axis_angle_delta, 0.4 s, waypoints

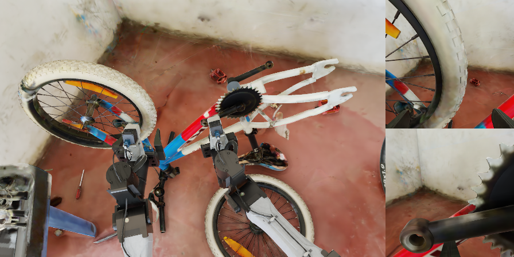R 448 92 408, 96 28 3, 28 -96 3, 0. L 378 278 467, 100 6 -5, 5 -100 -7, 85. Camera -8 1 1117, 52 18 -84, 10 -98 -15

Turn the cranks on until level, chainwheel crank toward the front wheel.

right position: -0.5 0.6 2.5; rotation: 0.61 -0.72 0.34 3.6
left position: 1.0 0.4 6.3; rotation: -0.91 -0.39 0.11 19.6; gripper: 8.5
